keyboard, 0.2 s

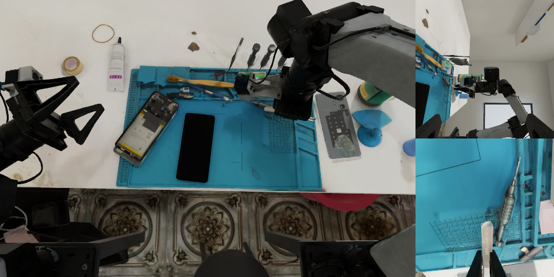R 167 529 223, 2 100 -4, 23 3 97, 10. L -206 393 188, 81 0 59, -1 -100 2, 94. Camera 587, 0 96 29, 100 0 0

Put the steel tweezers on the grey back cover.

R> d16 e5 x5
